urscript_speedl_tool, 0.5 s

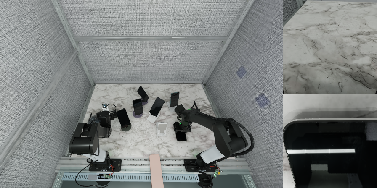R 286 860 346, 1 100 -4, 100 -1 -3, 71. L -282 810 495, -24 40 89, 97 8 23, 98. Camera 876, -1 77 64, 100 1 0

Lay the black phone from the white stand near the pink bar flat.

speedl(in_tool([0.003, 0.005, 0.001, -0.03, 0.01, -0.01]), a=5) # right
rq_move(178) # right
speedl(in_tool([0.000, 0.000, 0.000, 0.00, 0.00, 0.00]), a=5) # left
rq_move(1) # left
